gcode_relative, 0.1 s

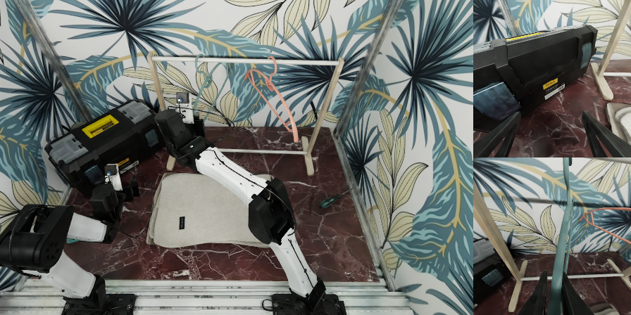R 497 44 311, 97 -11 -23, -10 -99 8, 16. L 392 325 102, 94 20 -26, 18 -98 -12, 89. Camera -144 -86 884, 63 -1 -77, 0 -100 1

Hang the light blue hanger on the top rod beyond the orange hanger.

T1 G91 G1 X-0.5 Y0.1 Z2.2 A0.3 B-0.2 C-0.1 S0.0
